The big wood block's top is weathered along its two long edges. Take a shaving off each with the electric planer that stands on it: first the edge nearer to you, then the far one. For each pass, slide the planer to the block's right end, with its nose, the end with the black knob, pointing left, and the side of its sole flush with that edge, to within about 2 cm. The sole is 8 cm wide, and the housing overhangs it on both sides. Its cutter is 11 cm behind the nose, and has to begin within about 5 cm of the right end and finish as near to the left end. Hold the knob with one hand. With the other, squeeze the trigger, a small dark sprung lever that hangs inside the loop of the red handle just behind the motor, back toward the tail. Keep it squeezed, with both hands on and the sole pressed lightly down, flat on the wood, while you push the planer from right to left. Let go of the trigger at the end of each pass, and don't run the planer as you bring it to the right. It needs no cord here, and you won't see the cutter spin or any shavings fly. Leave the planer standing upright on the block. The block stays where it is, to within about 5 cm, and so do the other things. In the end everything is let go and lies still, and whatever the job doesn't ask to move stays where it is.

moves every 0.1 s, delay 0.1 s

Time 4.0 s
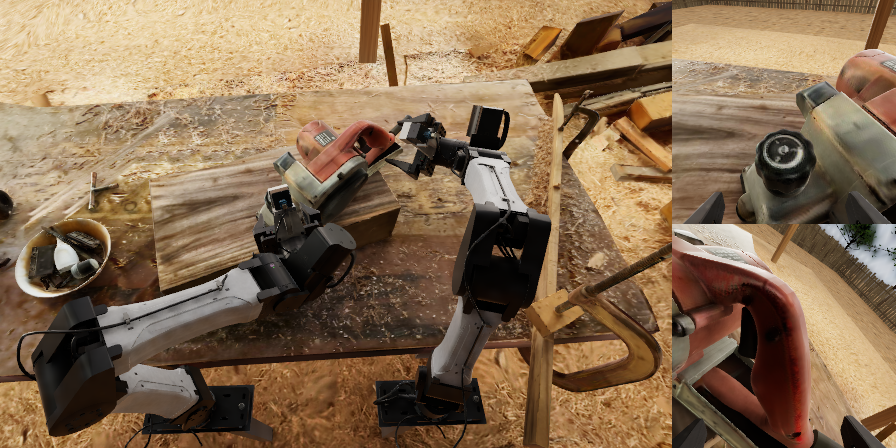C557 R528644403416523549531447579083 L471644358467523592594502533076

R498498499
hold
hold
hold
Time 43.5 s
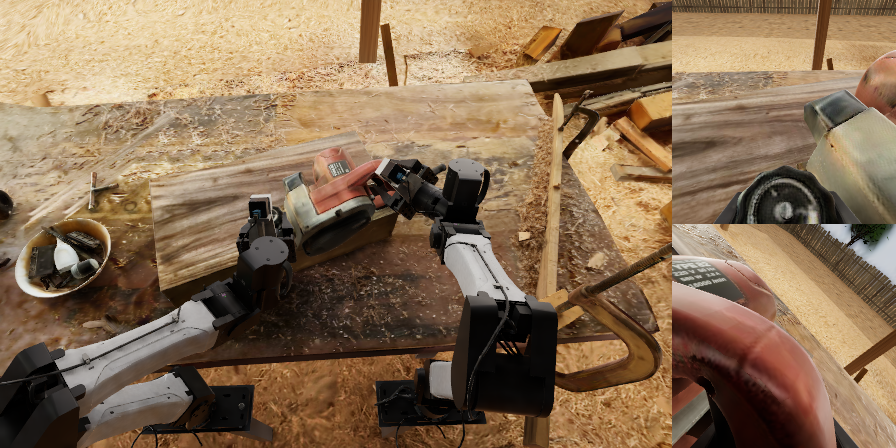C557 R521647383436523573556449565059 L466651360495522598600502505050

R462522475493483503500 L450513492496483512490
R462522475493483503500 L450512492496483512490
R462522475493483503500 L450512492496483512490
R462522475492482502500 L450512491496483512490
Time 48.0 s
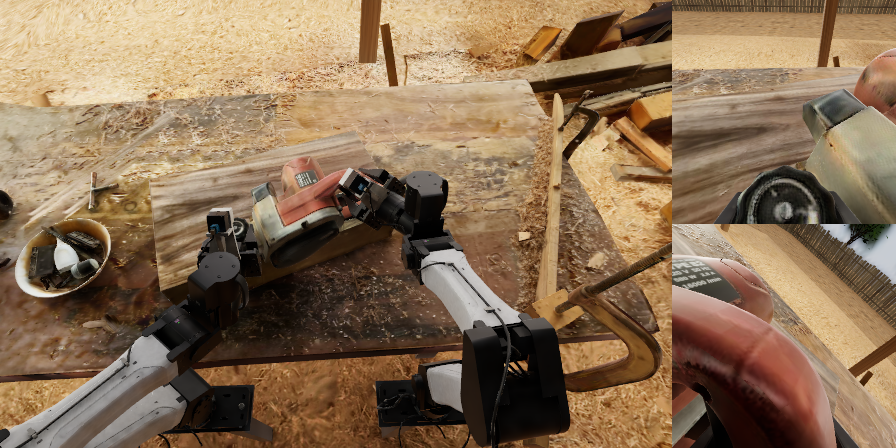C557 R505647377437524574557449565060 L450651353495522597600502505050

R499501494502494499500 L499498500
R499502494502494499500 L498498500
R499501494502494499500 L499498500
R499502494502494499500 L499498500
R499501494502494499500
R499502494502494499500
R499501494502494499500 L499499500
R494506492500491499500 L491501500500496502490
R488510489499488499500 L484504499500492504490
R483514487497485500500 L477507499499488506490
R479518485495483500500 L470510499498485508490
R477522483494482500500 L467511498498484509490
R475525481492481500500 L466511497498483509490
R473525480492480500500 L463512497497481510490
R471525479492479500500 L460514497497480510490
R469525478492480500500 L458512496497480510490
R468525477492480500500 L455511495498480509490
R465525476492480500500 L453512495498480509490
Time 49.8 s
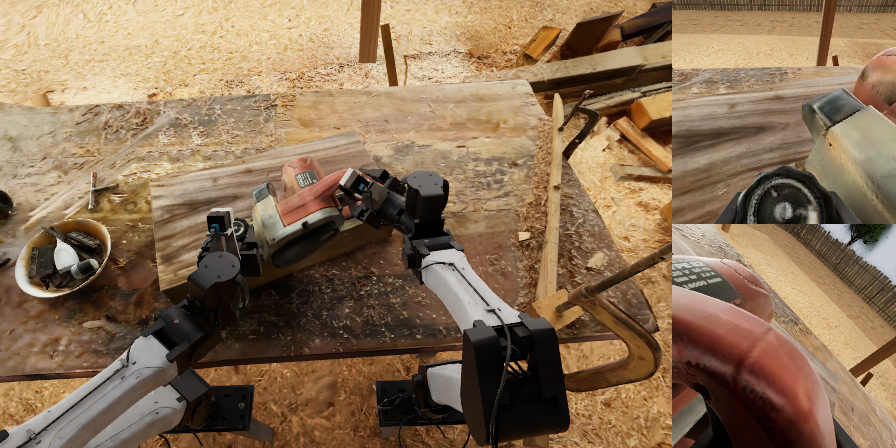C557 R505647377436523573556449565060 L451651353496523597600502504050

R463526476492480500500 L451512494497480509490
R461526475492480500500 L449512493497479509490
R461526474492481499500 L448512493497479509490
R461526474492481499500 L448513493497479510490
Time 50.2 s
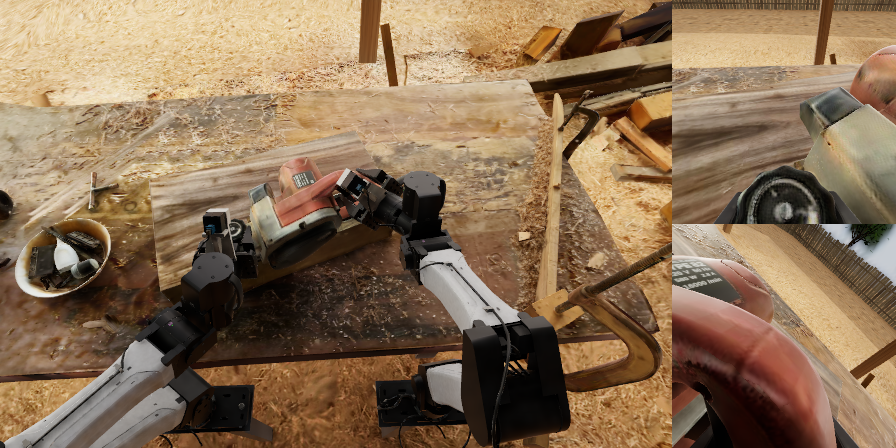C557 R504647377436523573556449566060 L449651352497523597600502503050

R462526473492481499500 L448513493498479510490
R463526473492481499500 L448513493498478509490
R463527473492481499500 L449513493498478509490
R463527472492482499500 L448513493497478509490
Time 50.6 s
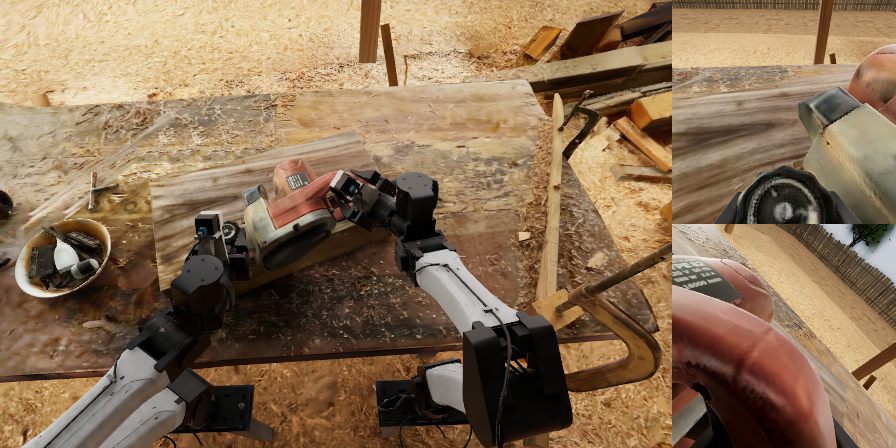C557 R501647376435523573555449566060 L446651351498523597600502502050

R463527472492482499500 L448512493497478509490
R463527472492482498500 L448512493497478509490
R464528472492482498500 L449512493497478509490
R464528472492482498500 L449512494497478509490
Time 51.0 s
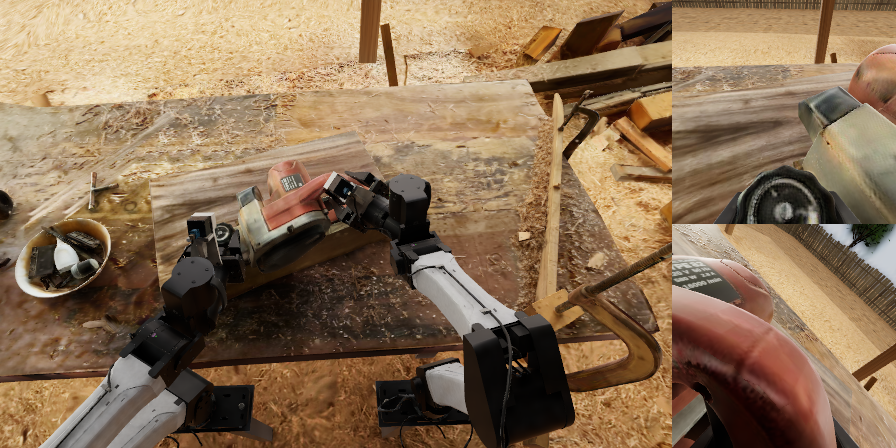C557 R498647375435523573556449566060 L443651350498524597600501502050

R464528472492482498500 L449512493498478509490
R464528472492482498500 L449512493498478509490
R464528471492481498500 L449511493498477508490
R464528471491481497500 L449511493497477508490
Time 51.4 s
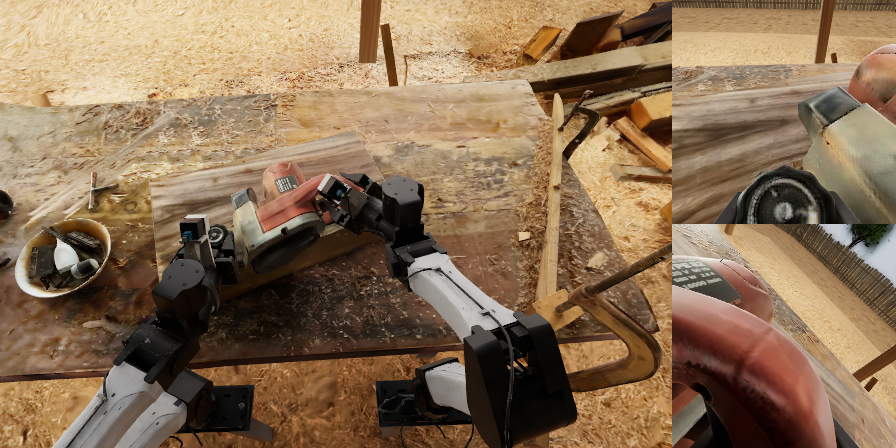C557 R495647374435523573556449566060 L441651349498524597600501502050

R464529471491482497500 L449510493498477508490
R465529472491482497500 L449508493498477508490
R464529471492482497500 L448508493499477508490
R465529472492482497500 L449508493499478507490
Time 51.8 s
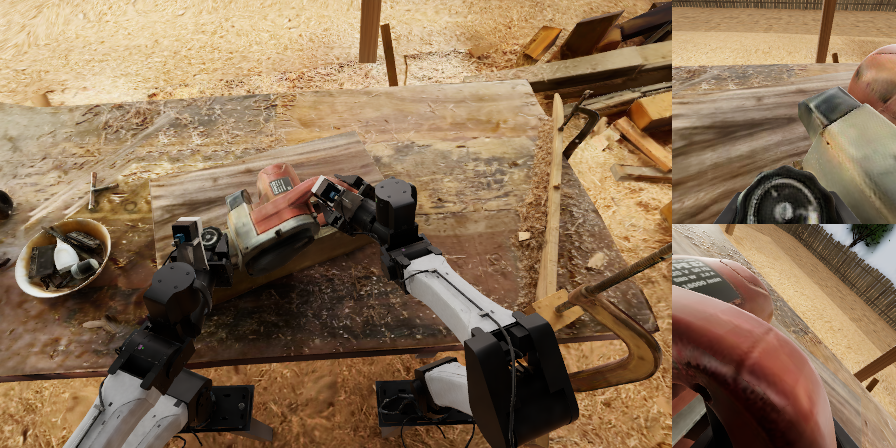C557 R493647373436523573556449566060 L438651348498524597600501502050

R465529471492481497500 L449508493499477507490
R465529472492481497500 L449507493498477507490
R465529472492481496500 L449507493498477507490
R464529471492482496500 L448507493498477507490
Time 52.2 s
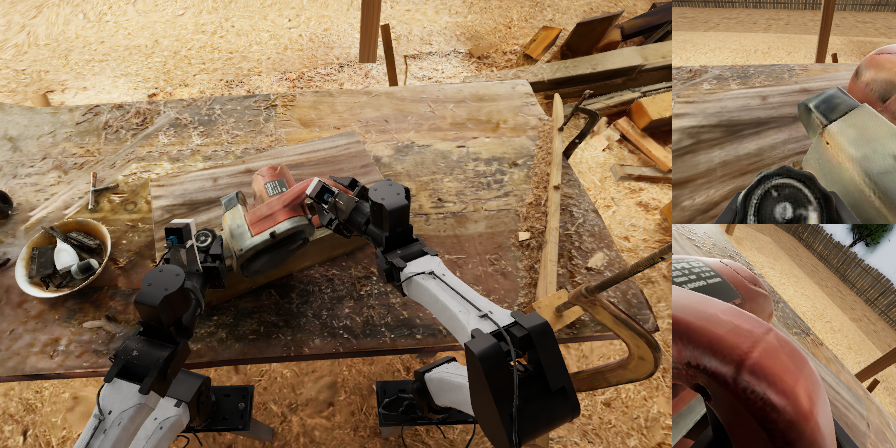C557 R490647372436523573556449566060 L436651347499524597600501501050

R464529471492482496500 L448507493499476507490
R464530471492481496500 L448507493499476507490
R465530472492481496500 L449507493499477507490
R465530471492481496500 L449506493499477507490
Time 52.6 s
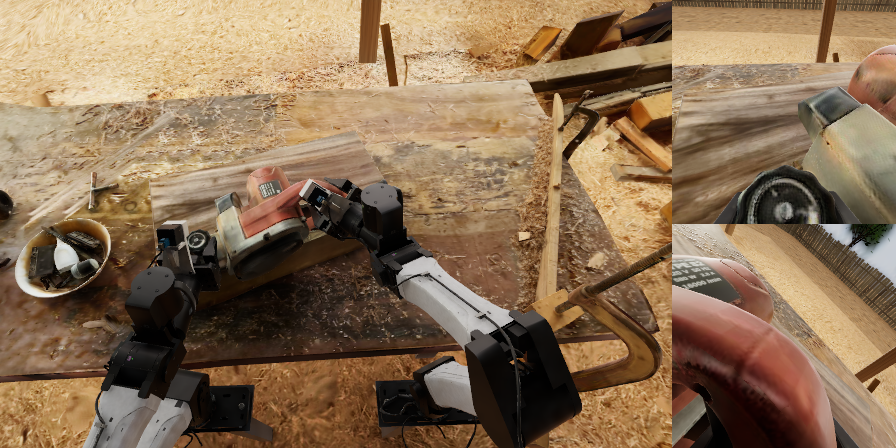C557 R487647371436523573556449565060 L433651346499524597600500501050

R464530471492481496500 L449506493499476507490
R465530471492481495500 L449506493499476507490
R465530471492481495500 L449506493499476507490
R464530471492481495500 L449506492499476507490
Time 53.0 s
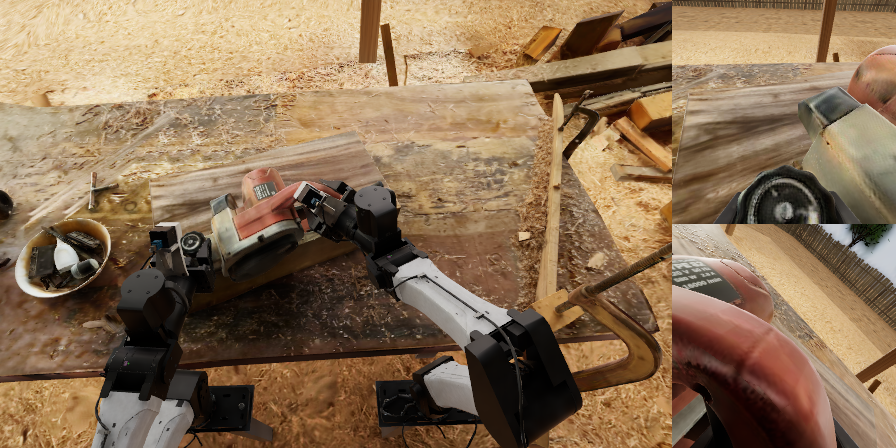C557 R485647370436523573556449565060 L430651345499524597600500501050

R464530472492481495500 L448505492499476507490
R464530472492481495500 L448505492499476507490
R464530472492481495500 L449505493499476507490
R464530472492481494500 L449505493499476507490
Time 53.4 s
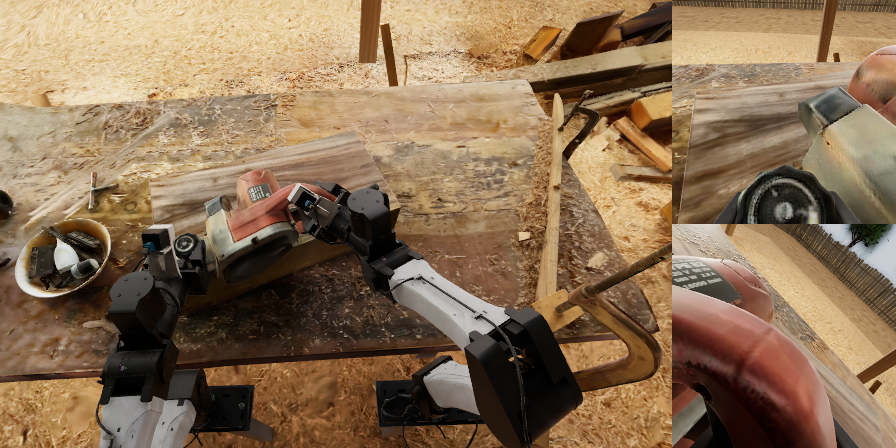C557 R482647369436523573556449565060 L428650344499524597600500501050

R464530472492481494500 L449505493499476506490
R463530472492481494500 L448505492499476506490
R463530472492481494500 L448505492499476506490
R463530472492481494500 L449504492499476507490
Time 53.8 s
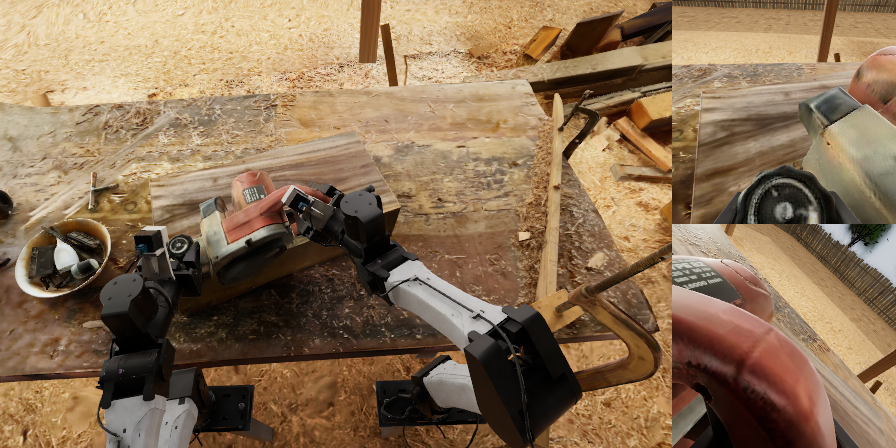C557 R480647368436523574556449565060 L425650343499524597600500501050

R464530472493481494500 L449504492499476507490
R474524478494485495500 L462503494499481505490
R482520483496488496500 L472503495500485505490
R487516487496491496500 L480502497500488504490
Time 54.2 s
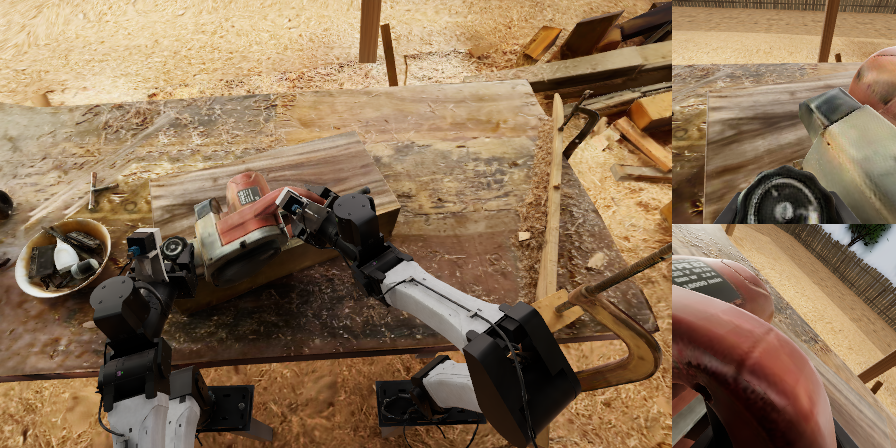C557 R478647367436523574556449565060 L423650343499523597600500501050

R488516487496491496500 L480502497500488504490
R490513489497493497500 L484501497500490504490
R493511491498494497500 L488501498500492503490
R495509492498495498500 L491501498501493503490
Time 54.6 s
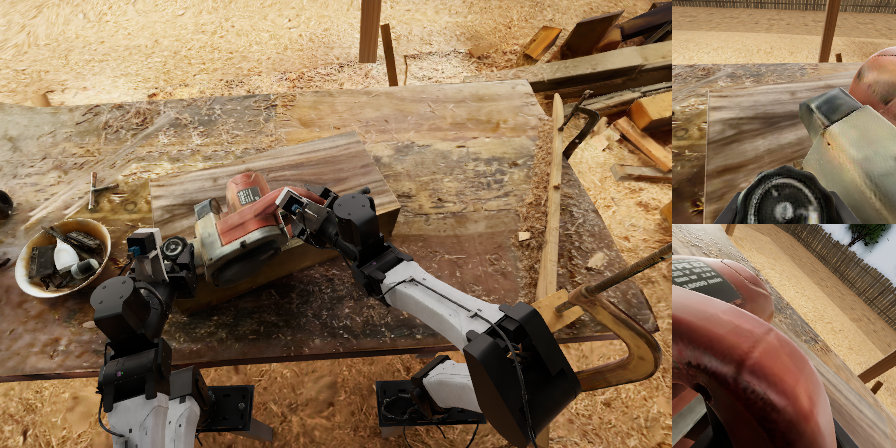C557 R478647367436523574556449565060 L423650342499523597600500501050

R497507494499497498500 L492501498501494503490
R497505494499497498500 L495500499501496502490
R499504496500499499500 L497500499501498502490
R501502497 L500500500501499502490
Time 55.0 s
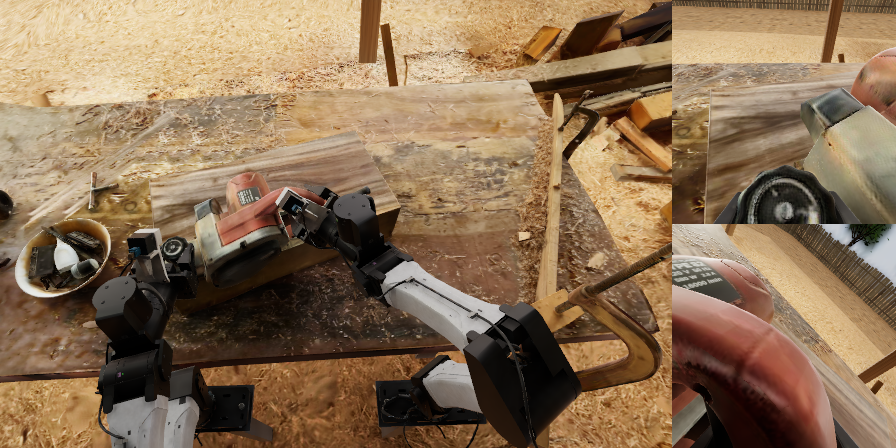C557 R478647367436523574556449565060 L423650342497523597600500503050

R502501498500500499500 L501500500
R502502497
R501501498
R501501498
